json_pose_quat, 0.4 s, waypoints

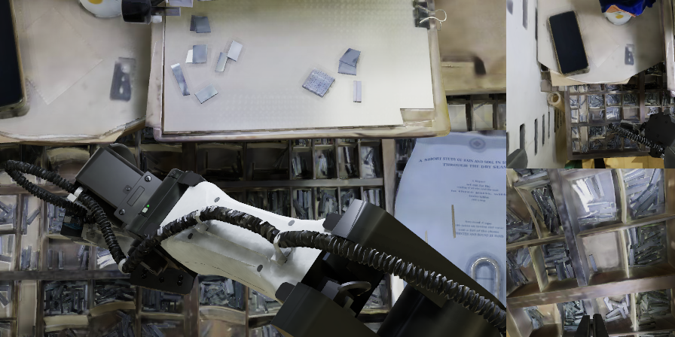R 222 103 -33, 8 15 -99, 99 -16 5, 3. L 275 269 306, 49 -2 -87, -1 -100 2, 94. Camera 50 -1 799, 32 0 -95, 1 -100 0
{"right": {"position": [0.222, 0.103, -0.033], "rotation": [0.034, -0.759, -0.646, -0.079], "gripper": 0.003}, "left": {"position": [0.275, 0.269, 0.306], "rotation": [0.010, 0.967, 0.000, 0.254], "gripper": 0.094}}

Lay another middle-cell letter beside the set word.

{"right": {"position": [0.231, 0.073, 0.052], "rotation": [0.111, -0.852, -0.447, -0.249], "gripper": 0.000}}
